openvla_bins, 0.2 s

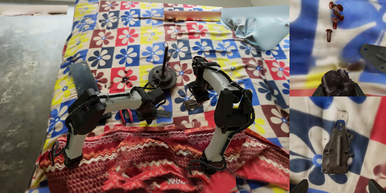R 285 5 927, 9 52 85, 33 79 -52, 82. L 17 111 913, 11 42 90, 97 -26 1, 38. Camera 864, 2 -54 -84

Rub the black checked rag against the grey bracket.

128 131 132 128 129 129 224 128 128 128 128 128 128 0
